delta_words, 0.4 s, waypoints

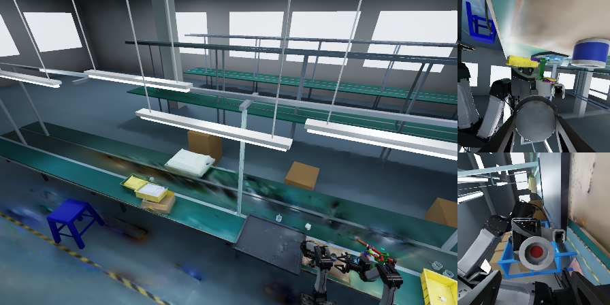R 844 1620 942, -94 5 33, 1 99 -13, 83. L 777 1622 957, 94 32 -13, 10 13 99, 46. Camera 1754, 0 54 84, 100 0 0

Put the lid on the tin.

R left 41 down 3 away 9 ccw 3 tipleft 1 open 2 L right 0 close 46
